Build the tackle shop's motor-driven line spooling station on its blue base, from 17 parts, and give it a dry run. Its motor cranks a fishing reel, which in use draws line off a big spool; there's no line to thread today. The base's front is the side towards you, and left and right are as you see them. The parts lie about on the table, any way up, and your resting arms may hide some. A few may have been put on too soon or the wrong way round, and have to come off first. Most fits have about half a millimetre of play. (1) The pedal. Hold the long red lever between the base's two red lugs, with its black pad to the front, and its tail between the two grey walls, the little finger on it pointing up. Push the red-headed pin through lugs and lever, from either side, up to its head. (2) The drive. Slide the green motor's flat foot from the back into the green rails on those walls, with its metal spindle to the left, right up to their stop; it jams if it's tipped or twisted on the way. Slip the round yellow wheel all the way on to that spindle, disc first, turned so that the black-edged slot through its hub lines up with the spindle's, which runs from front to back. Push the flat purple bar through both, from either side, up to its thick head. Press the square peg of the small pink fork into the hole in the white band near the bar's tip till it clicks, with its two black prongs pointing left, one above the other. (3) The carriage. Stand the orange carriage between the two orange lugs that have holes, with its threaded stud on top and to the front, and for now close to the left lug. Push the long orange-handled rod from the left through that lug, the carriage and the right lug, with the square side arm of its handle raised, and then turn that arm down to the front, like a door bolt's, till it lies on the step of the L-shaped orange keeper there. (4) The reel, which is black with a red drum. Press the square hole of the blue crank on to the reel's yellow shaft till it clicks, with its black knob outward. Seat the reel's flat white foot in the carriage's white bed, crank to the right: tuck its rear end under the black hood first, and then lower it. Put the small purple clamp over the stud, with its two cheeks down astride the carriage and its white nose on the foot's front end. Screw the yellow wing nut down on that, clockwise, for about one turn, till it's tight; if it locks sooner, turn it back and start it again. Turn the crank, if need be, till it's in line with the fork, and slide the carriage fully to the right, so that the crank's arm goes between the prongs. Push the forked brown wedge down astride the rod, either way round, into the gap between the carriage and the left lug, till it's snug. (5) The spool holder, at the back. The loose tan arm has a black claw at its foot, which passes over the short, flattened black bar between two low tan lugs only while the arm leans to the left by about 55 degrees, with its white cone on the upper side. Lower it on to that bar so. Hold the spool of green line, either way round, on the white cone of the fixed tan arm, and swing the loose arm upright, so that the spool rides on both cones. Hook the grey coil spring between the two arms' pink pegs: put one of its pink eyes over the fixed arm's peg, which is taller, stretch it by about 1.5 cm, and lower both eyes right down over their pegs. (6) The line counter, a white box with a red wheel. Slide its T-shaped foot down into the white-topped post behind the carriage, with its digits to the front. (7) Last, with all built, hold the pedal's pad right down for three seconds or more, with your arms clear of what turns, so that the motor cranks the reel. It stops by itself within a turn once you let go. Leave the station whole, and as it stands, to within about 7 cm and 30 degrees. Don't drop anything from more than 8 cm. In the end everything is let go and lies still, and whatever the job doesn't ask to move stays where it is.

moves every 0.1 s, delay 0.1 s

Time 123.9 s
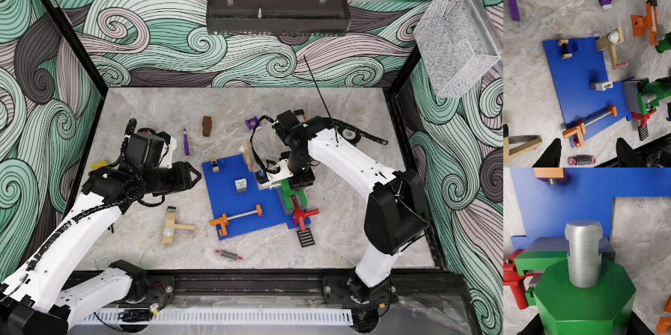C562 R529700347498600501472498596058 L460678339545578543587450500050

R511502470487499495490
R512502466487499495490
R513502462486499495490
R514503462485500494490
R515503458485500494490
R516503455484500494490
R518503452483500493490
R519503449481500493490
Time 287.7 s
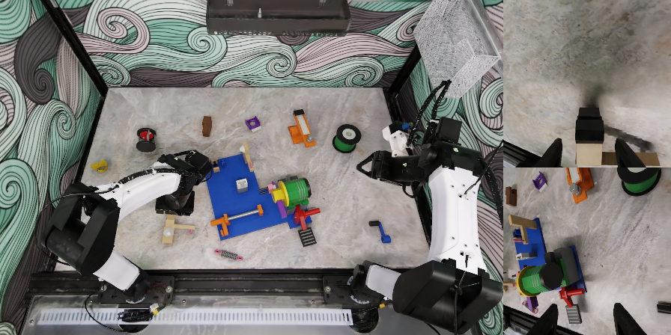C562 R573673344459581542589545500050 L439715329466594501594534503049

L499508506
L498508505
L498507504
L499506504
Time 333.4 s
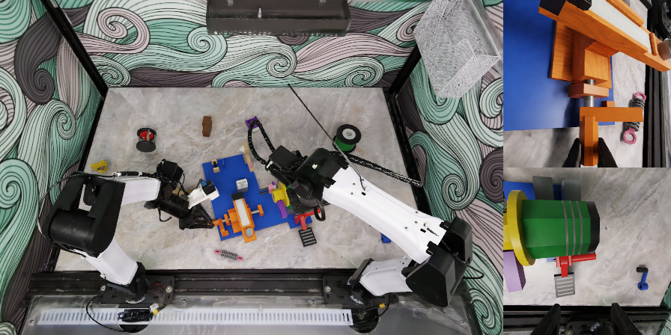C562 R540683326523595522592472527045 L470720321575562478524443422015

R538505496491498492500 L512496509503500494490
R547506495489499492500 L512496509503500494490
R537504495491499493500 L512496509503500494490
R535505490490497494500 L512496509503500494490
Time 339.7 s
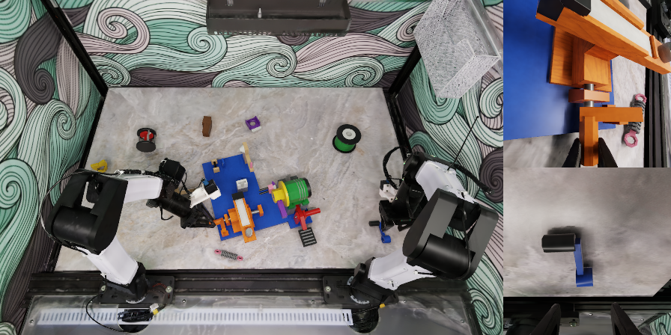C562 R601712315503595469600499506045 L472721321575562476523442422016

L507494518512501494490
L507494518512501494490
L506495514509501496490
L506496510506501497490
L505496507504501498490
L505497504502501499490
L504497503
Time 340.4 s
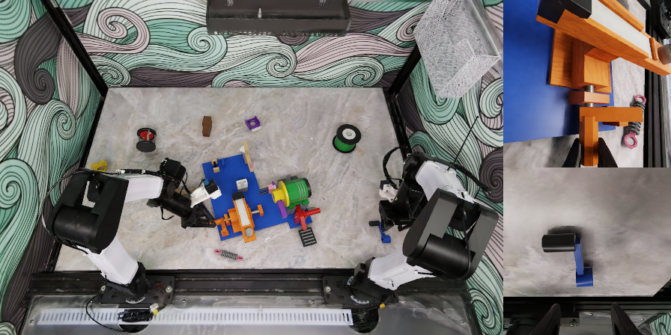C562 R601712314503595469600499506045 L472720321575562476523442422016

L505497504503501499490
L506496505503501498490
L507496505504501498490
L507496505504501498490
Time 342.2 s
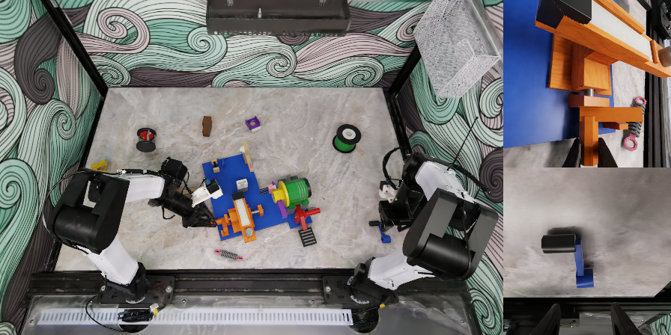C562 R601714314502595468600499505045 L473720322574563477523444420016

R502512497499503500500 L499503511523498509490
R502515497 L499502512527497509490
R502516496 L499501512529497510490
R501516497 L499501512528497509490
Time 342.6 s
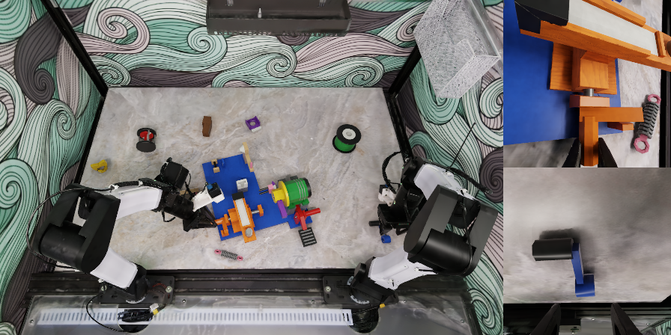C562 R601717312501594467600500503045 L473721322570571488525460412016

R502512499 L499501512521496507490
R502510499 L499500511521496506490
R502509498 L499500510520497506490
R501508497 L498500510519497505490
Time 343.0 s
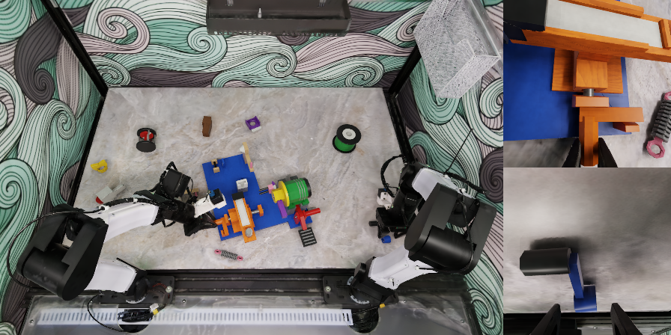C562 R601721311501595467600499502045 L472721322565576504527481406016

R501507497499499500500 L499500509518497505490
R501506498 L499499507518497505490
R501505497498499501500 L499499505517498504490
R501504497 L500500502514499503490
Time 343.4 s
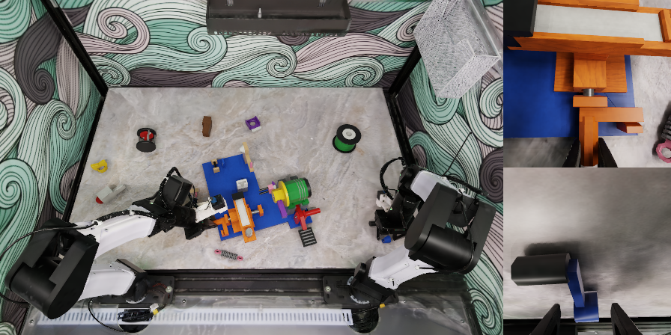C562 R600723310501594467600500501045 L472720322561578514528495404016

R501503497 L500500501510499502490
R501502498 L500500501508499501490
R500501498 L500500501506499500490
R500501498 L500500500505499500490
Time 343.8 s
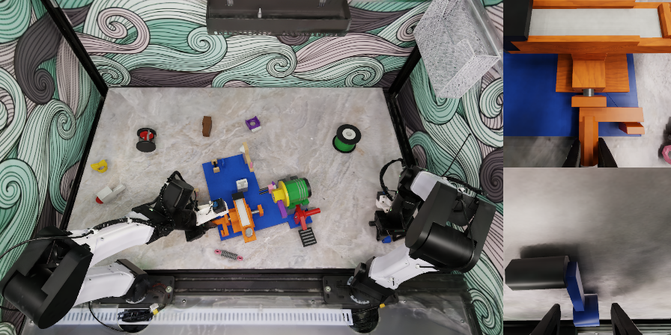C562 R600723310500594467600500501045 L472720322560578518528501404016

R500501498 L500500500504499500490
L500500500504499500490
L500500501504499500490
L500500501504499500490
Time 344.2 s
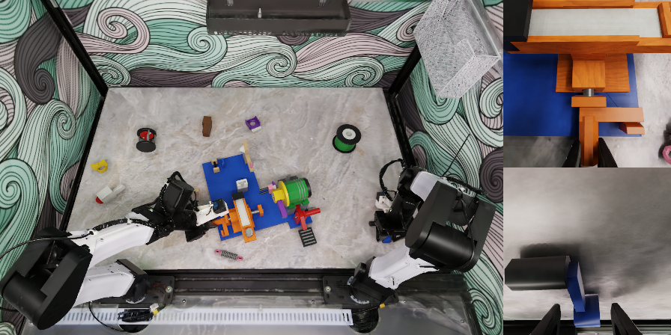C562 R600723310500594466600501502045 L472720322560578518528501404016

L500500500504499500490
L500500500504499500490
R501500500500500499460 L499500500502499500516
R501500500500500499460 L498500500500500500516
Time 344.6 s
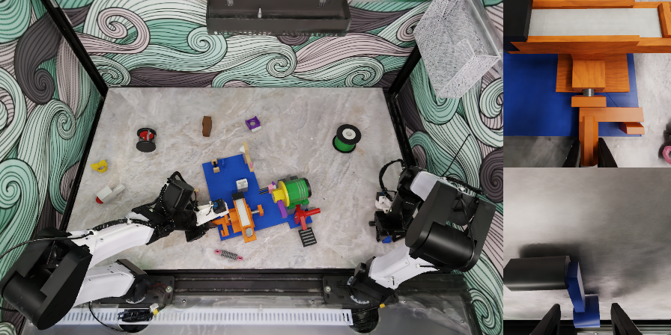C562 R600723310500594466600501502034 L472720322560578519528501404016

R501500500500500500477 L498500500500500500514
R500500500500500500482 L494502501
R500500500500500500482 L493503502500497502500
R500500500500500500482 L493503502500496503500
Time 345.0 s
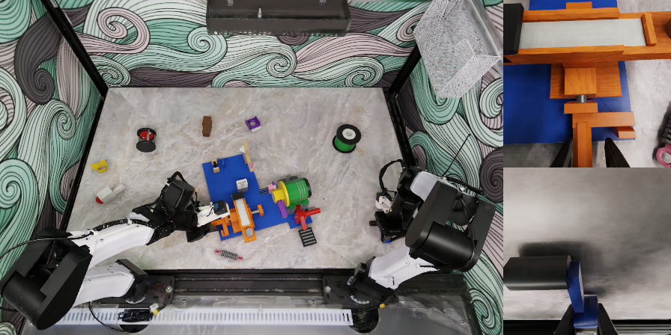C562 R600723310501594466600500502019 L474720321562576517525501403030

L493503503500496503500
L493503502499496503500
L493504502499497503500
L494504501499497503500
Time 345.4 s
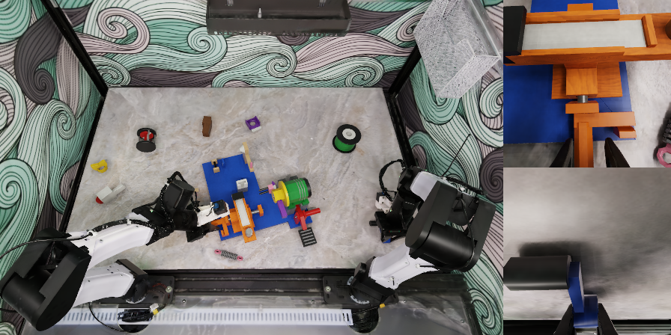C562 R600723310501594466600500502019 L474719322562577517525502403030

L495503501
L497502500
L499501499
hold
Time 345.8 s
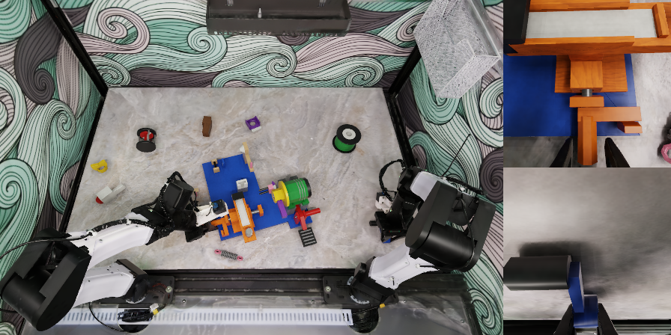C562 R600723310501594466600500502019 L472720322560578518527502404030

hold
hold
R499491497498500501490 L496498495498501501500
R497482494497500501490 L491497490496502502500
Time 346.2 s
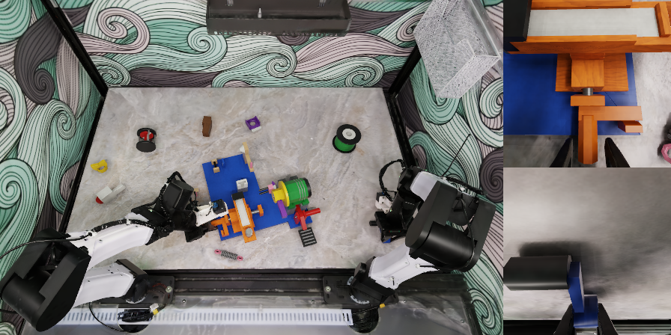C562 R600723310501594466600500502019 L472720322560578518528502404030

R495474502501498501490 L485490486495501502500
R495468513508497499490 L483484484494501501500
R494472522514496498490 L495476490492502499500
R491479524515496499490 L507473495489503497500
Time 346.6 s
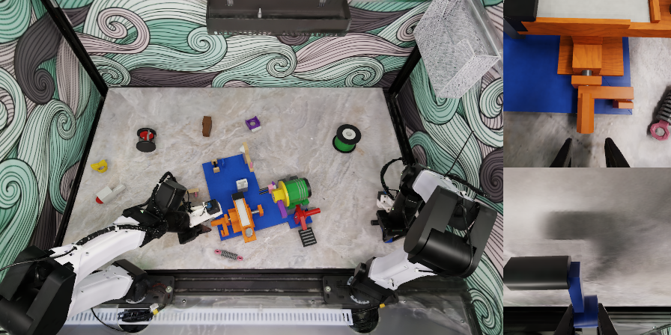C562 R600717311503595469600498504019 L467716320557580518531499405030

R489487523515495500490 L516473498487504495500
R488490525515495500490 L518474498486503494500
R487490528518495500490 L522474499484502494505
R485490528519494500490 L527471502483501494505
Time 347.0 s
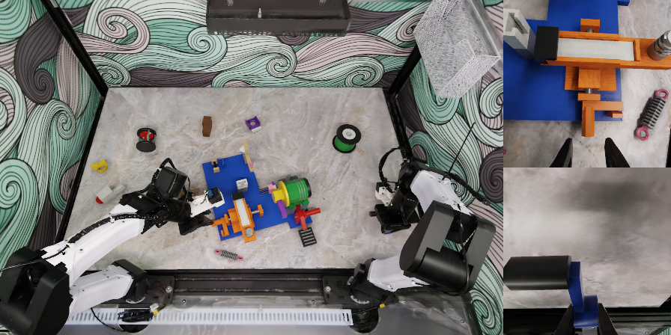C562 R597714316505598480599496509019 L471706323560579511530491405032

R484490527519494500490 L531469504483501494500
R487492522515496501490 L524478499486501495500
R486492523516496501490 L524480497485501495505
R484491524517495502490 L527479496483501496505
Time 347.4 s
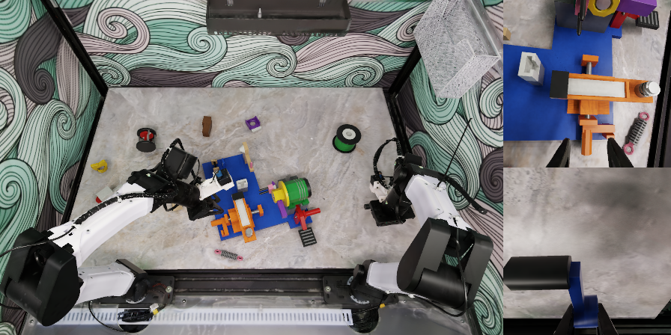C562 R594713320507599491599495514019 L478698327563578505531481407035

R481488526519493502490 L532475500482502495500
R480485529521493502490 L536471502482502494506
R479484529522493503490 L536472500481501495506
R479485527521493503490 L533476497481502496500
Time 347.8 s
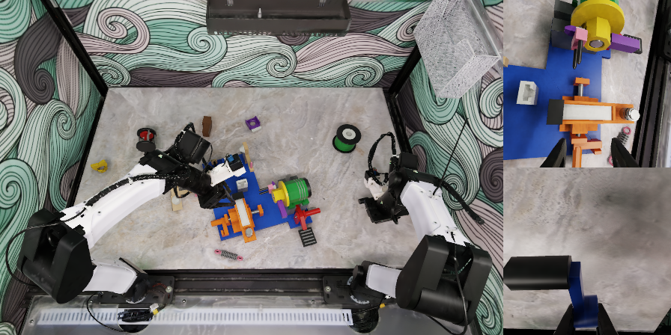C562 R590710324507600505598493521019 L487690331565576497531470410043

R478483528521493504490 L534477495479502497500
R476481529522492504490 L535477494478501497500
R477481528521493504490 L532480492479501498500
R475479527522492505490 L533480490479502498500
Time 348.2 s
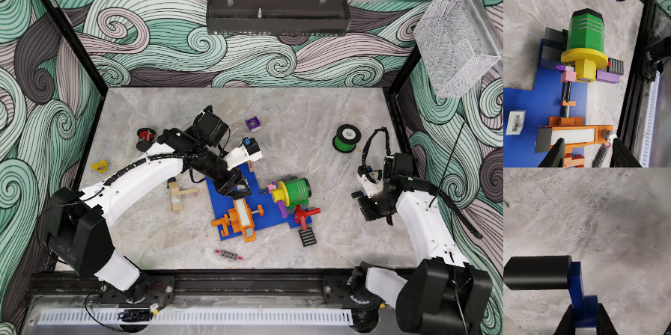C562 R584708328504598520596490527019 L498682334567573487530457415044

R473476527524491506490 L535480489477502498500
R476478525522492506490 L530484490479502499500
R473474525523491507490 L532485488478502499500
R470472526524490507490 L534484486477501500500
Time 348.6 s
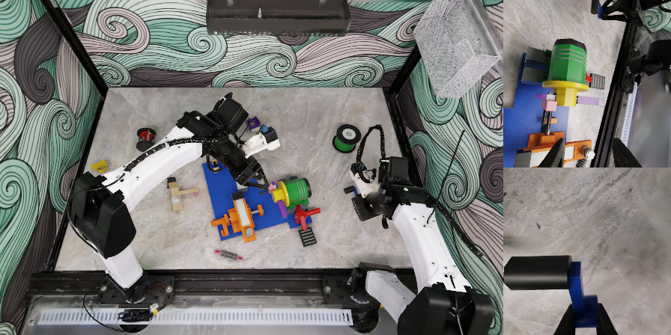C562 R578704331499594534593489534019 L508675335568570476530445422044

R473474524521491506490 L529487487480502500500
R471471523523490507490 L528489485481502500500
R469468522524489509490 L527490484480502501500
R463463520527487510490 L531491487482503500500
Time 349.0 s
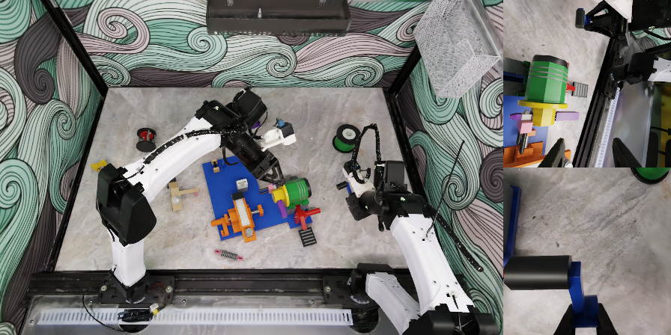C562 R571700334491588548590486542019 L519670334567566467530434431044

R460458520529486511490 L531493489485504498500
R459456518529485512490 L520498488488503499500
R459455516529485512490 L510500488490503499500
R459456513529484513490 L504501490492502500500
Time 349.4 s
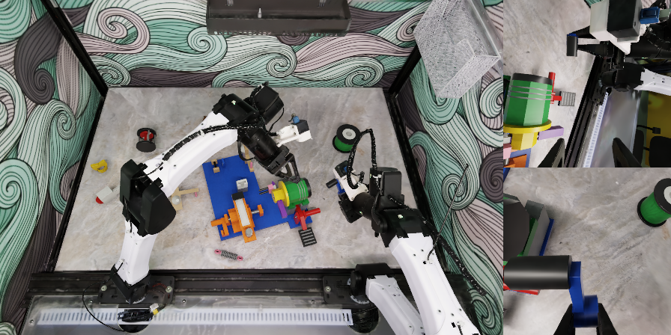C562 R562694335480577560585483550019 L526668334567563462529430435044

R458455511529483513490 L504500491493502499500
R459459508530483514490 L505501493494502499500
R459461506530483514490 L505502493494503498500
R468465507525487512490 L504502495495502498500
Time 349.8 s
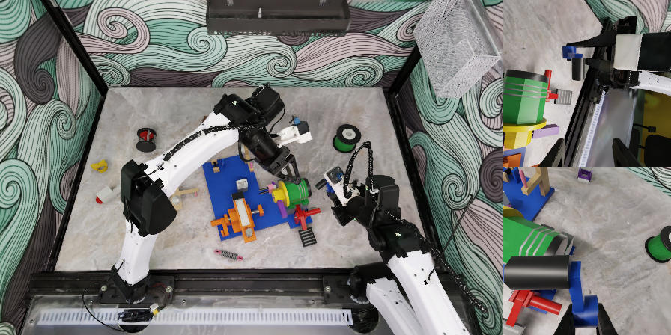C562 R552690335465563569578479559019 L526668333567562460529428437044

R472467506523489512490 L502502496497502499500
R475469506522490512490 L501500497
R475474503521490512490
R478475502518491510490
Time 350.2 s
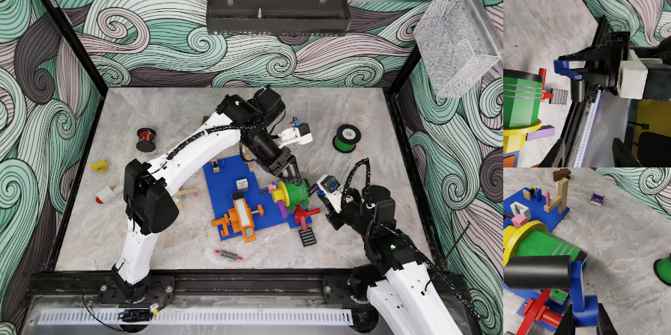C562 R547690333455553572573476564019 L527668332567560457528425440044

R481471504517492510490
R484472504515494509490
R486474503514494508490
R486476502513494508490
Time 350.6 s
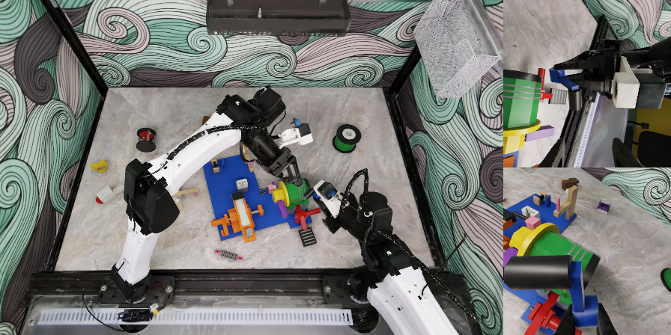C562 R544692332450548572571475566019 L527668331567560456528425440044

R486476501513494508490
R486475502513495507490
R487472503513495507490
R489470506512496507490
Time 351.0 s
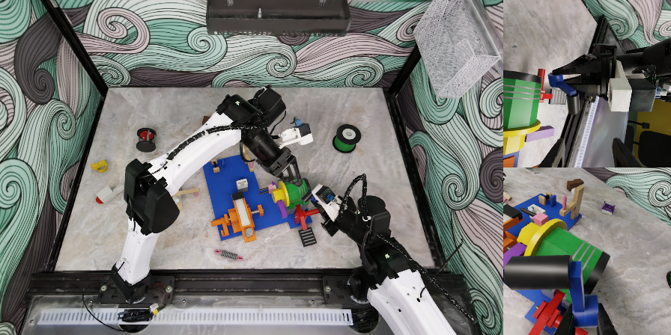C562 R542693331447547571569475568019 L527668331567560456527425439044

R492471507512498507490
R491471506512497507490
R491472506511497507490
R492474506510498507490
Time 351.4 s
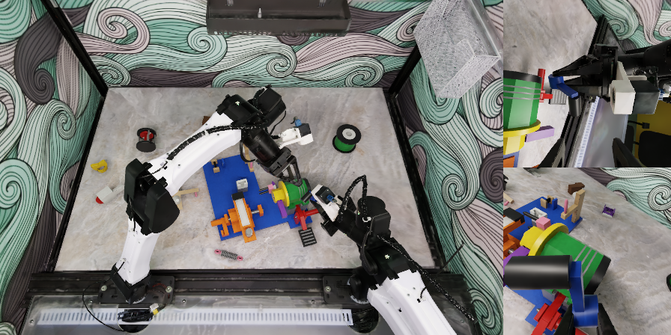C562 R542691331446544572569474568019 L527668331567560456527425439044

R494479505508498505490
R496483504507499504490
R497488503505499502490
R499492502503500501490
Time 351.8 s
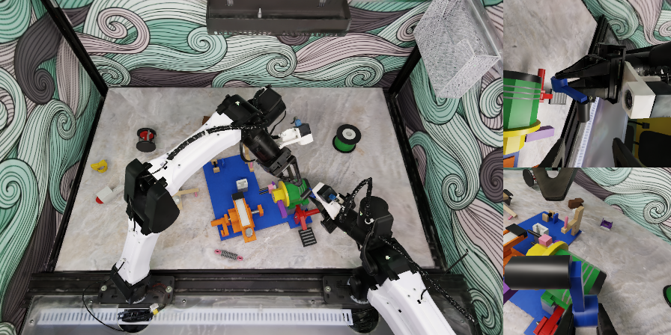C562 R541688332443538573569474567019 L527668331567560456527425439044

R500497501
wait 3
L505504500500499501500
L511507499501498503500
L515511497501498502500
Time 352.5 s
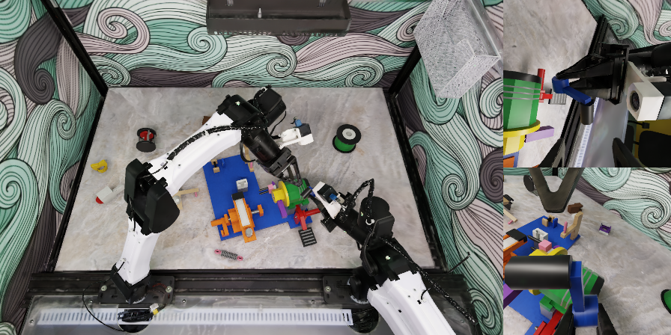C562 R540686332443536574569473567019 L528669331567560456528425440044

L517512497502498501500
L511510500502497500500
L508512501501497501500
L507511500501497501500
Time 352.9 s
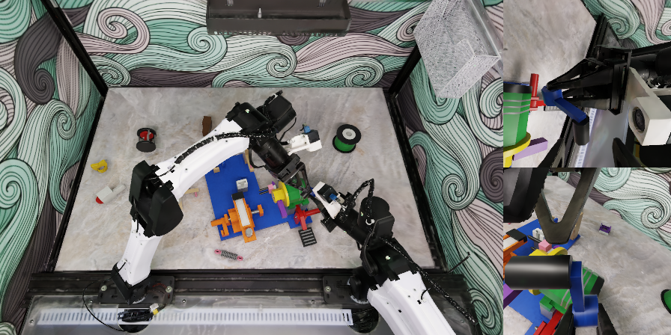C562 R540686332443536574569473567019 L532672328566561455527426439044

L506507500
L505507499
L504506498501498501500
L503505498
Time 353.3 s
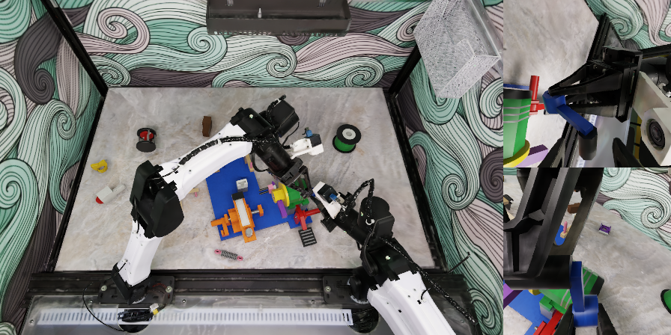C562 R540686332443536574569473567019 L534674328566561456528425440044

L503503499
L502504499
L501503499501498501500
L500502499
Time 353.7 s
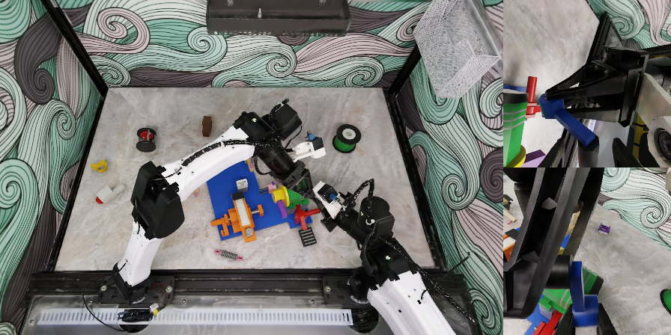C562 R540686333443536574570473566019 L535676326566561456528425440044

hold
hold
L498500501
L498499501
